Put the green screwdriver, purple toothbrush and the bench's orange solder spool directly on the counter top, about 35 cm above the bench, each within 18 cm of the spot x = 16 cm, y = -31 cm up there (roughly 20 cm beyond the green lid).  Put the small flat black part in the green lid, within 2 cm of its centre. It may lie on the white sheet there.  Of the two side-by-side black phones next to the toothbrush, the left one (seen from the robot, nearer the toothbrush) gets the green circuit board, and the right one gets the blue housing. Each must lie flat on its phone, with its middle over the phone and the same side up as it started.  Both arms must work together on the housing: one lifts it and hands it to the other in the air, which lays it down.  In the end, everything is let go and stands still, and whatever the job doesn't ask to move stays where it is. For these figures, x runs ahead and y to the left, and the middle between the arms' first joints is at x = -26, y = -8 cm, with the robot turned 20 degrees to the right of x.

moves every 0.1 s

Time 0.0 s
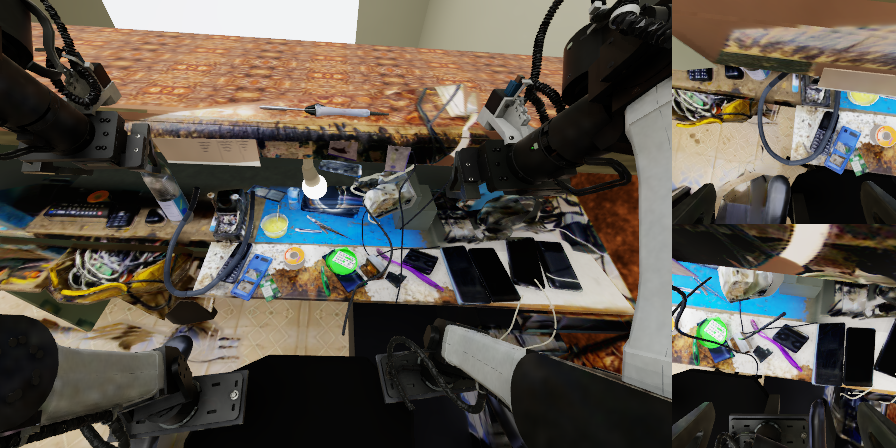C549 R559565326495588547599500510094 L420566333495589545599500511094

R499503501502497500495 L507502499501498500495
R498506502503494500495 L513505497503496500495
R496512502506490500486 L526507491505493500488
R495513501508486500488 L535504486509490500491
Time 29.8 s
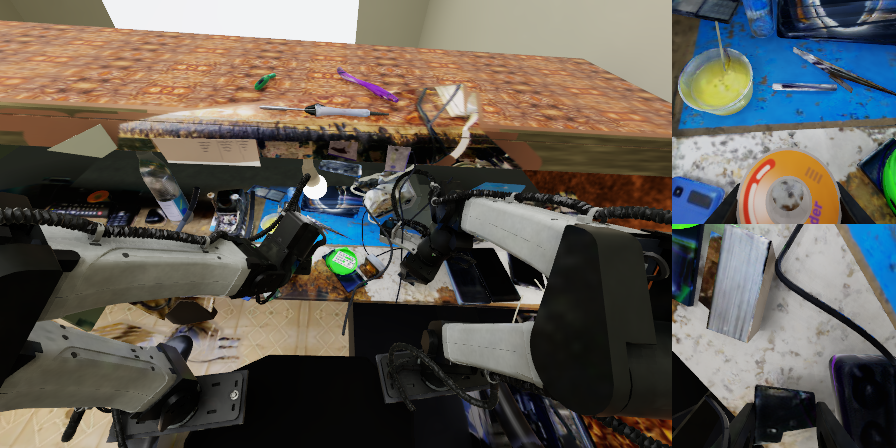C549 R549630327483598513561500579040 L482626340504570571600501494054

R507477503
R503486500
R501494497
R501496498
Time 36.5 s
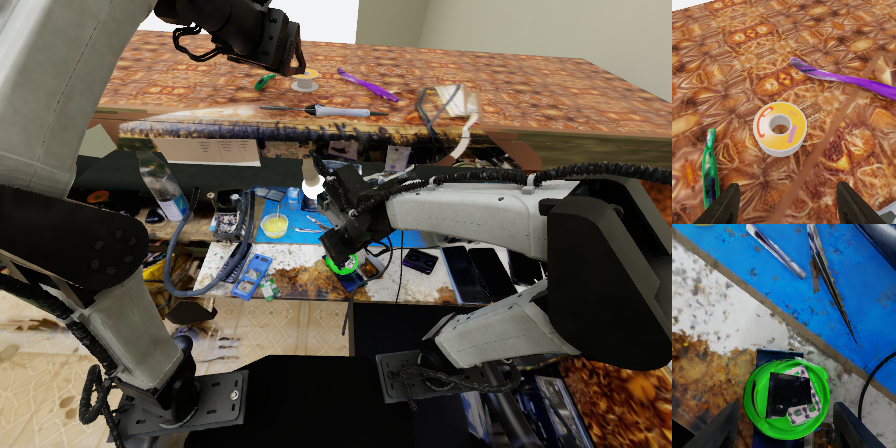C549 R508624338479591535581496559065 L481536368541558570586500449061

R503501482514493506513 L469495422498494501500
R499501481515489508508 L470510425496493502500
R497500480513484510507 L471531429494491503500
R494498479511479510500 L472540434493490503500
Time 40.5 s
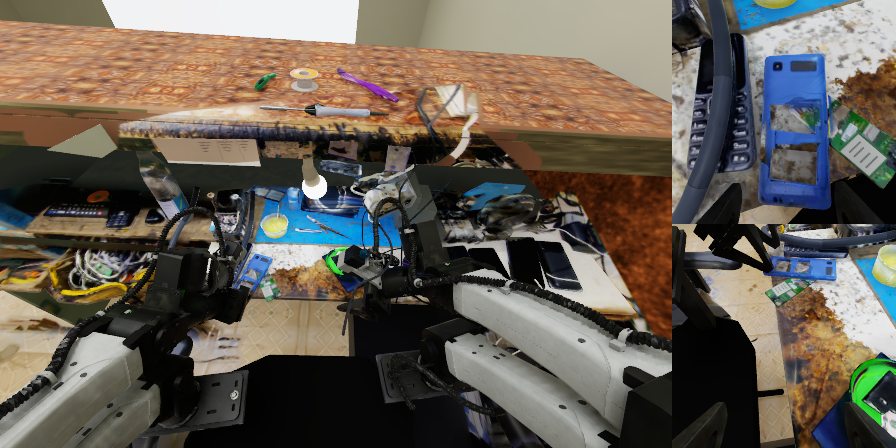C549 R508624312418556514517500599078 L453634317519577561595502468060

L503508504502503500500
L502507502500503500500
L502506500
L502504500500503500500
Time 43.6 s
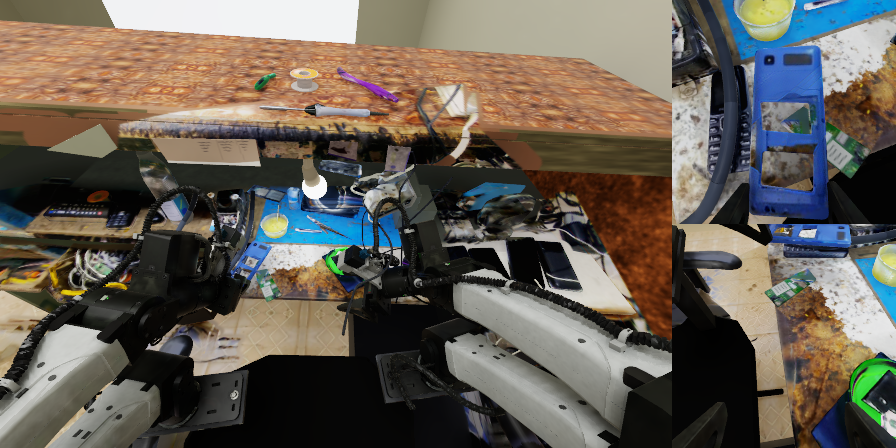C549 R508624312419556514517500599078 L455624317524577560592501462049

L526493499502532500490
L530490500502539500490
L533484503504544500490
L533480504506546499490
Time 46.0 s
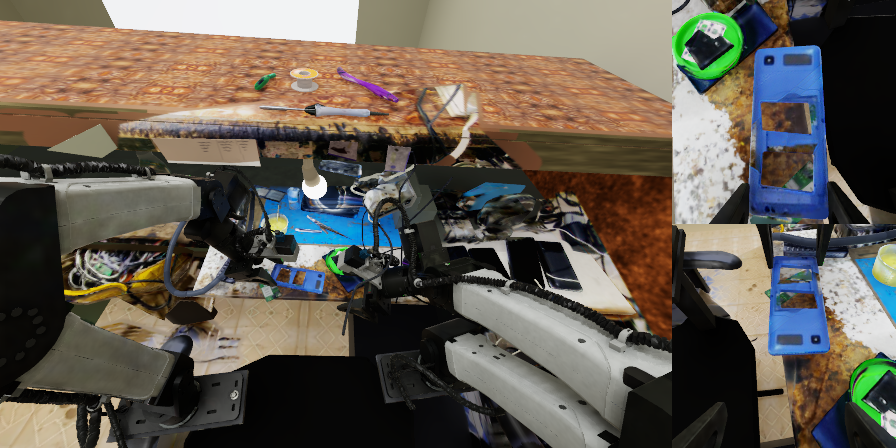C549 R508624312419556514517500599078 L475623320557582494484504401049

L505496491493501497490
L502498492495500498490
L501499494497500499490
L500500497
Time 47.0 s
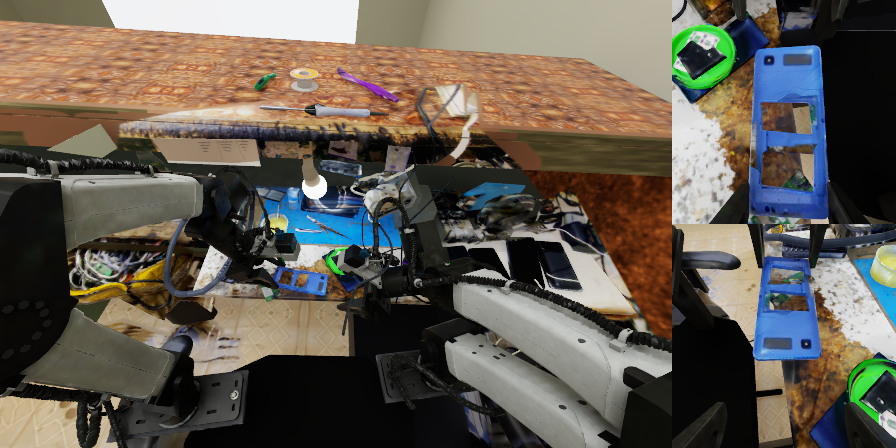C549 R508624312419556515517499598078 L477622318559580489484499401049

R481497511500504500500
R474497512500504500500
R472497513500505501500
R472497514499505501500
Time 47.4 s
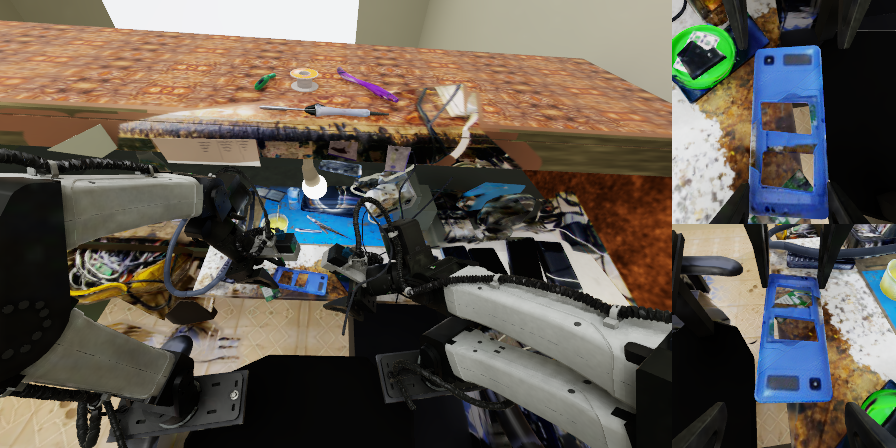C549 R500624312419557513515499599078 L477622318559580489484499401049

R477495514500505501500
R480493513501504501500
R486490513502504502460
R489489513503503503460
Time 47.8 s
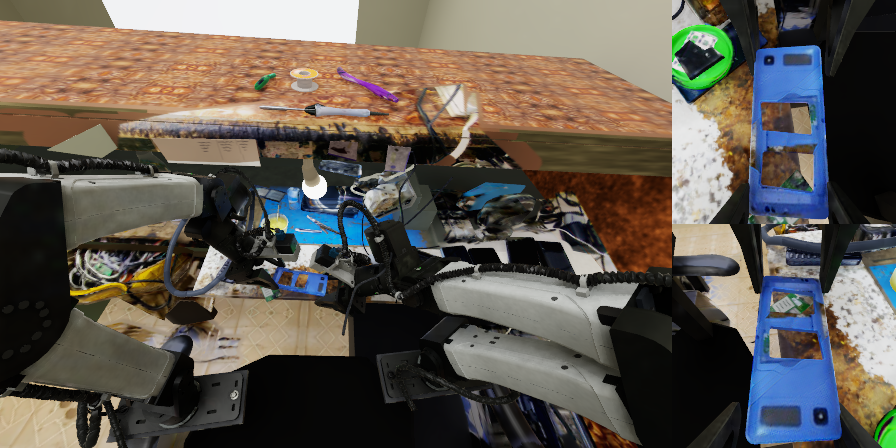C549 R497626313421559514518501598054 L476622317559580488483498401049

R492487512503502503475
R491487509502501504486 L500500504
R491487509502501504486 L500500504
R491487509502501504486 L500500504
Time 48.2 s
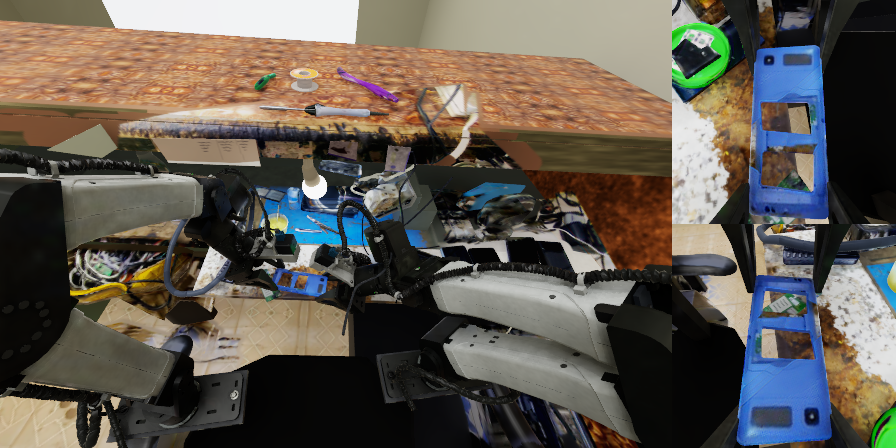C549 R496627313421559514518501598048 L476622317559580488484497401049

R492487508502500503490 L500500503
R493487506501500503490 L501500503
R494488506501500503490 L501499502501501500527
R494488506501500503490 L501499501501501500527
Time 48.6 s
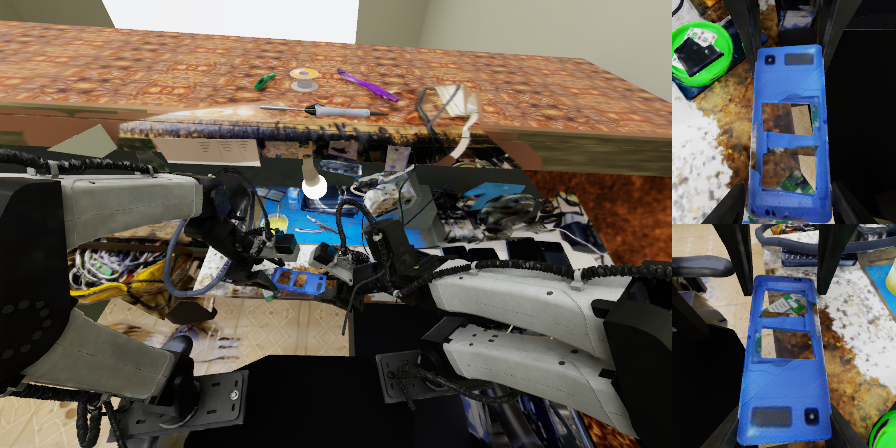C549 R495625314420558515518500598048 L476622318559580489484499401065

R494489504501500503490 L501491499500500500519
R498498499 L500482496
R501502496 L497474493500493498500
R502503496 L494467491501487496500
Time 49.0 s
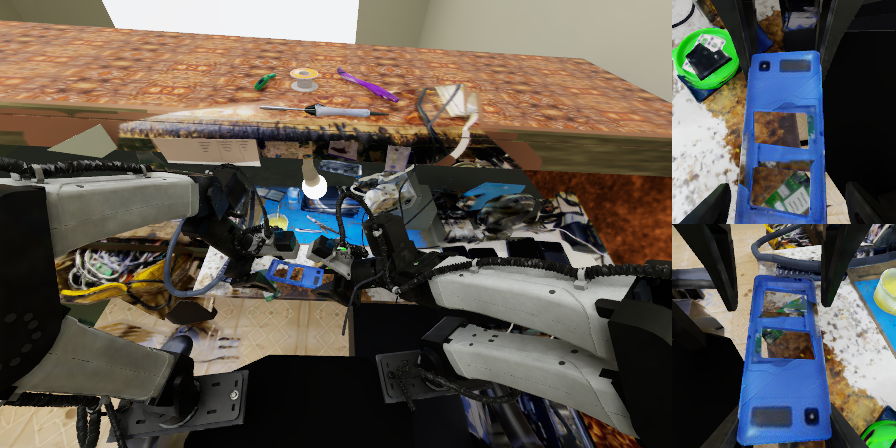C549 R494623316419556516519500598048 L476619319560580494486503401074

R506503494499498497490 L487473485502479495500
R510503492498497496490 L481487477501473493500
R519502490497496493490 L469495472497470495500
R525498489497495491490 L460493477496469497500
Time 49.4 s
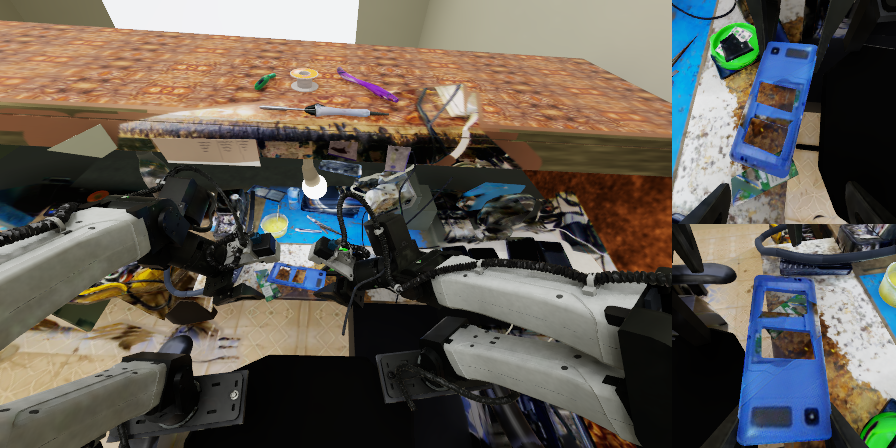C549 R496623315420559515518501598048 L468613313561577516514510401074

R533495487497494488490 L450487481494467499500
R539496481497493486490 L446488474491467498500
R545496477496492484490 L448489471489469498500
R549497474494491483490 L452488471490472497500
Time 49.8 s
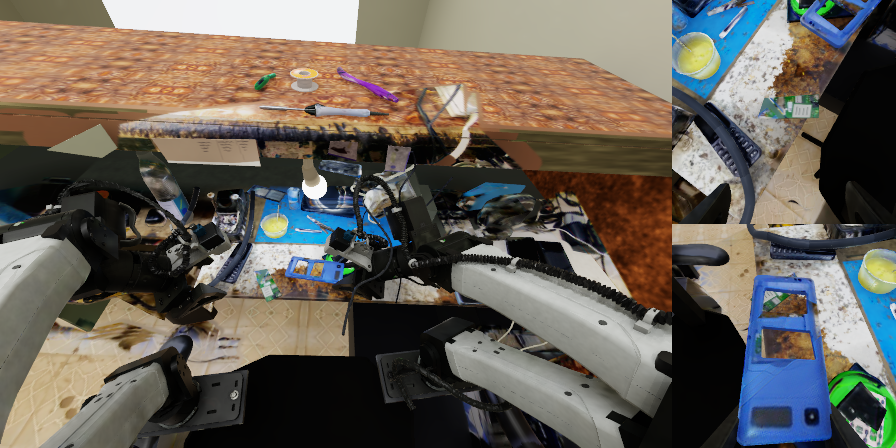C549 R507617317427567516519496598048 L447610310549578539555507417074

R553495471493490481490 L458486476493476497500
R555494467492489480490 L460484480495478498500
R561492462491488477490 L468486483495483497500
R568492458489487473490 L474487485495486497500
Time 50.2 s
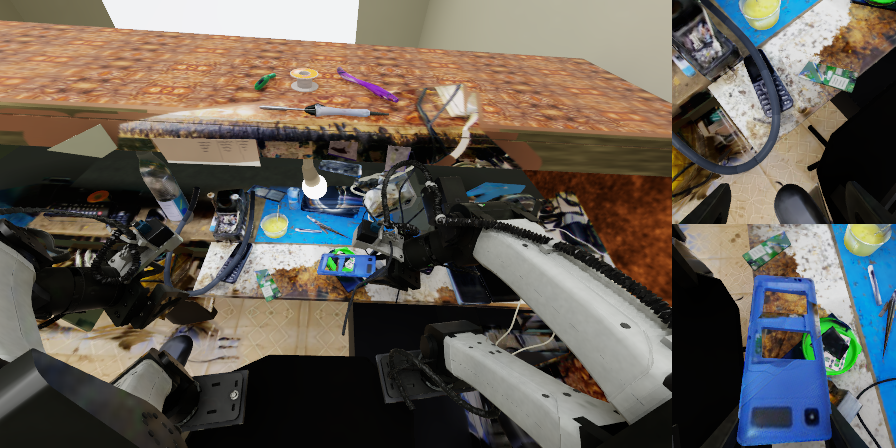C549 R524611317440578518518491598048 L431606306535579550578505438074

R575489453486488468490 L483490488495491497500
R578487448484488466490 L488492489496493497500
R572488448482490469490 L496494491496498498500
R566489451482493473490 L501496493497500498500
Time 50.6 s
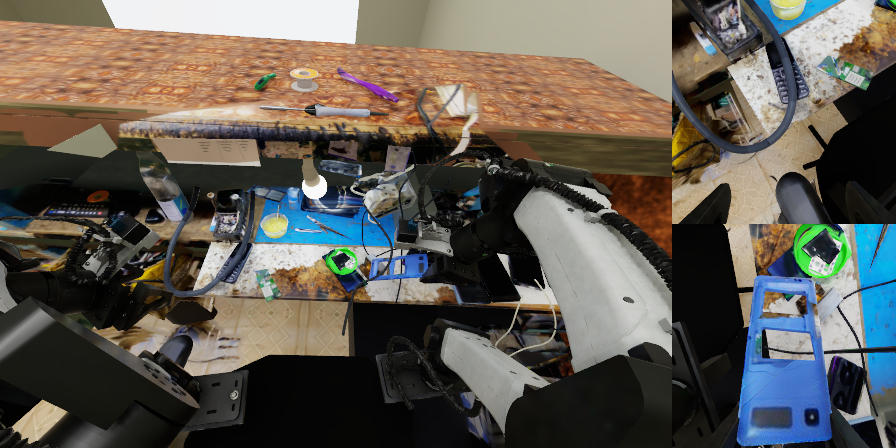C549 R549605313469594517517489598048 L426605304532579552584502446074

R557494459484499482490 L504496494497502498500
R551496468487506490490 L504496494497502498500
R545504480491515501490 L505496494497502498500
R539509491495521509490 L505496494497502498500
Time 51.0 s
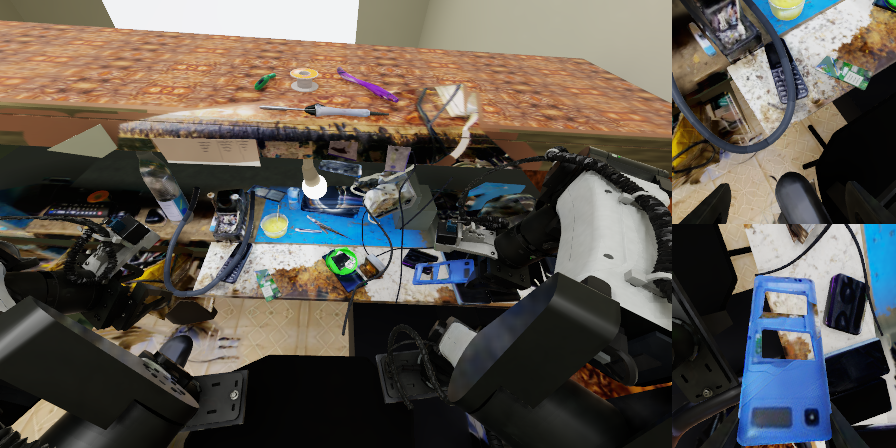C549 R569603309483597516535491593048 L426605304532579552584502445074

R531513500500525515490 L504497494497502499500
R525513510506527517490 L503498495498501499500
R522512515511528516490 L502500497
R520513516513531517490
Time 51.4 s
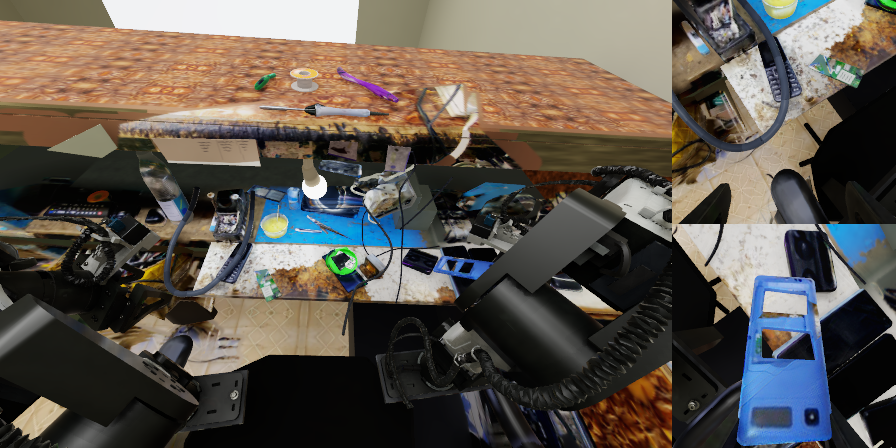C549 R582608313479594528563491578048 L427604303534580550583500444074

R519515516514533518490
R518519516514534519490
R518519517516534519490
R520518518517534517490
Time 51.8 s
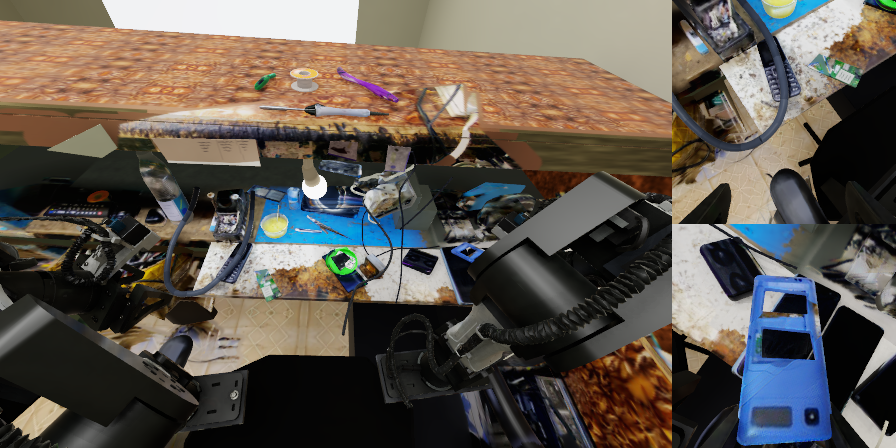C549 R593613318483585549586489550048 L427604303534580550583500444074

R521517518520533516490
R523516517523531516490
R524517515526527515490
R525517513528524514490
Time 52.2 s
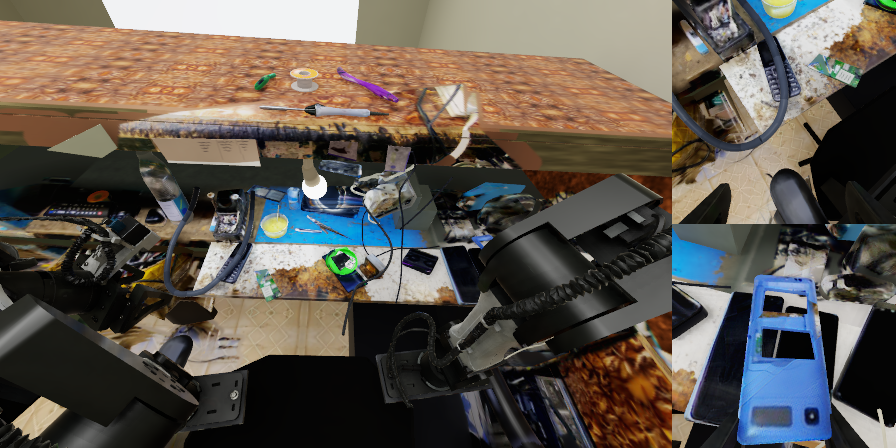C549 R602618322494571570598491518048 L427604303534580550583500444074

R518521509524518511490
R512523506519513508490
R504526504512508506490
R499528502508505504490
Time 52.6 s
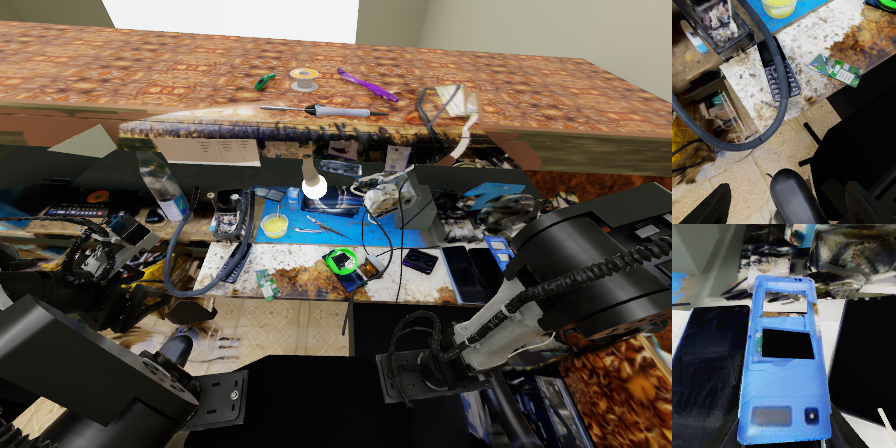C549 R608626324501559581600495503048 L427604303534580550583500444074

R493526500504502505490
R489524498502501507490
R488515498502501507490
R487510498502501507490
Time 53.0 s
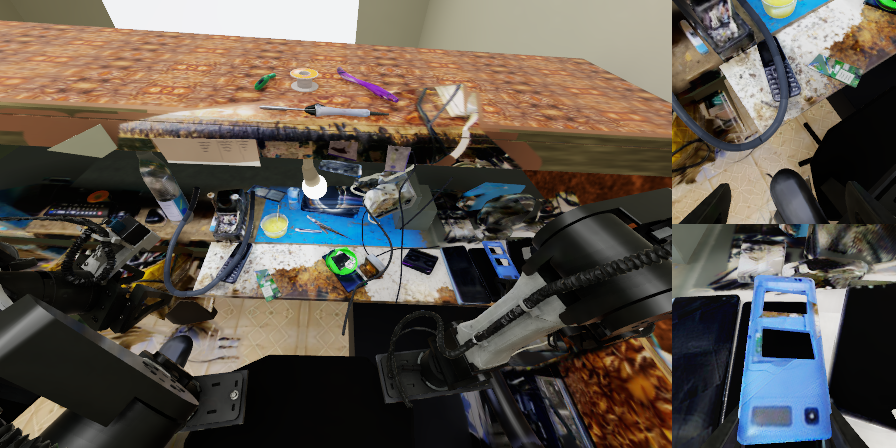C549 R609631324502558582600494502048 L427604303534580550583500444074

R486507497502500507490
R485507497501500507490
R484508497501500508490
R484507497501500508490
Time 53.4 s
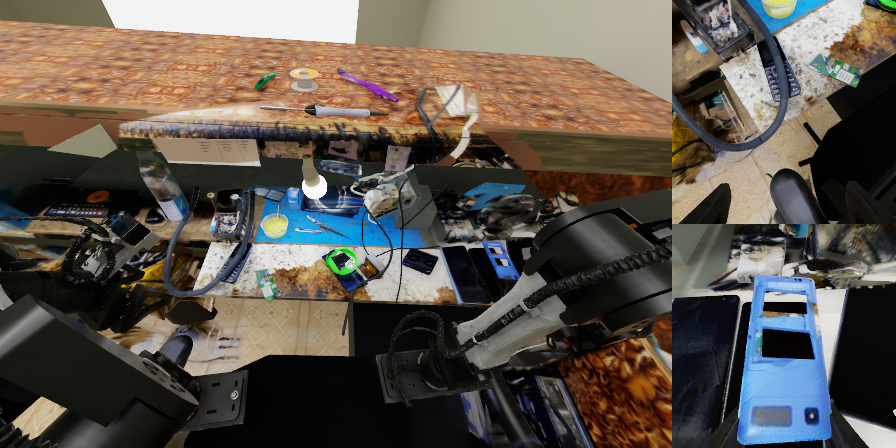C549 R608632324502557582600495502048 L427604303534580550583500444074

R486506497501500507490
R490504498501500505490
R493502499500500503490
R494502499
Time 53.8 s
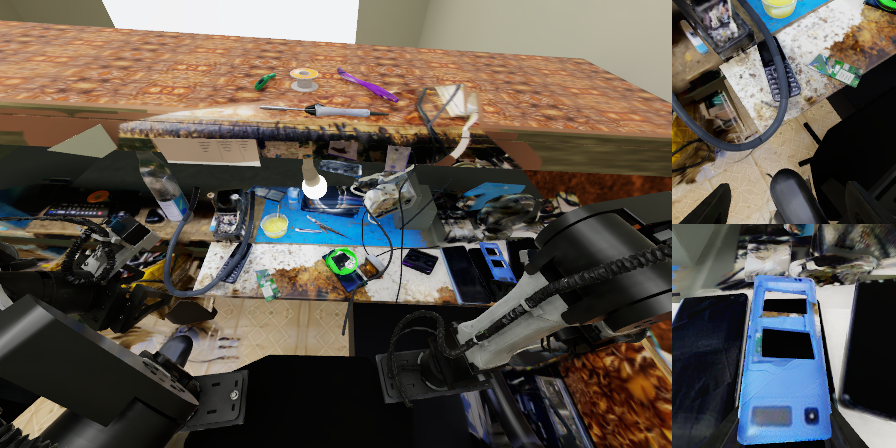C549 R606633324500556583600498501048 L427604303534580550583500444074

R496501499
R497501500
R499500500
hold
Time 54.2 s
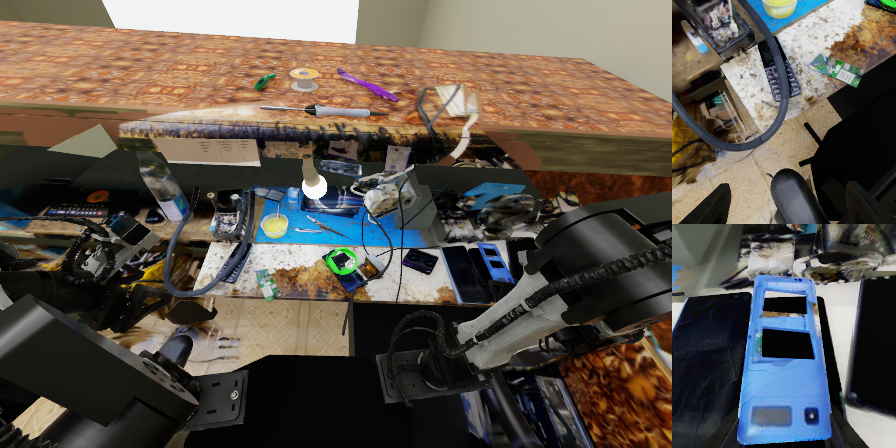C549 R605633324499557582600500501048 L427604303533580550583500444074

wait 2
R499503496495500501490
R498506491490500501490
R499506489487500501490
R503504488485500498490
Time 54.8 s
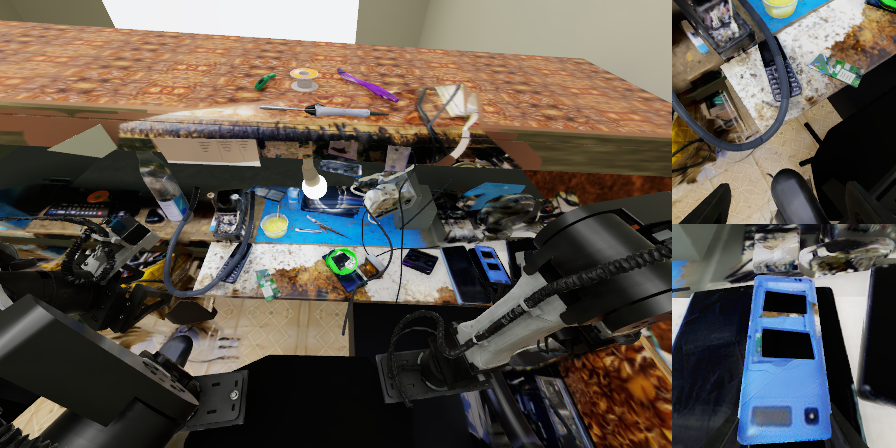C549 R604634322497560580600504501048 L427604303533580550583500444074

R506502489486500497490
R508500491488500496490
R508499495492499496524
R508498497495499495524
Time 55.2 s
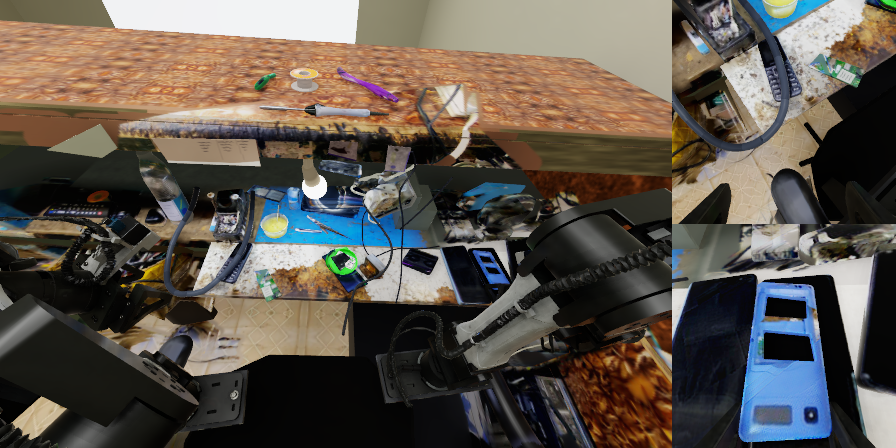C549 R603634321497565576600505500062 L427604303533580550583500444075

R508498498496499495518
R508499497496500496500
R504491496495500498500
R500483495494500500500
